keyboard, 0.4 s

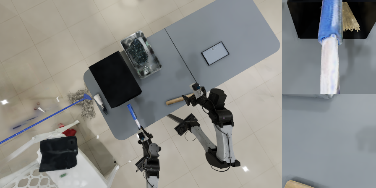R 331 706 50, -36 78 51, 82 1 57, 94. L 7 766 -203, -41 55 73, 87 0 49, 16. Camera 960, 1 100 5, 100 -1 0

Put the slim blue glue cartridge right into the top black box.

L> a46 f2 w48 k1 x16
